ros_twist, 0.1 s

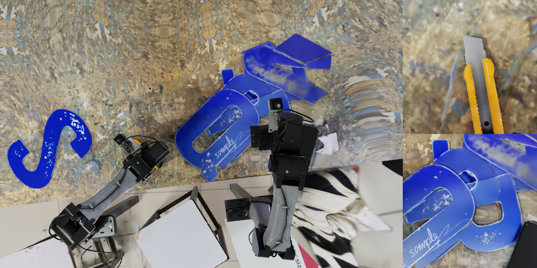R 278 -357 322, 48 -2 -88, -2 -100 1, 92. L 250 83 67, 28 19 -94, 59 -81 1, 58. Camera 211 -149 1422, 6 0 -100, -12 -99 -1

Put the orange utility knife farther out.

right_twist: {linear: {x: 0.000, y: 0.000, z: 0.000}, angular: {x: 0.00, y: 0.00, z: 0.00}}
right_gripper: {position: 0.092}
left_twist: {linear: {x: -0.014, y: -0.075, z: -0.007}, angular: {x: 0.09, y: -0.05, z: 0.22}}
left_gripper: {position: 0.058}
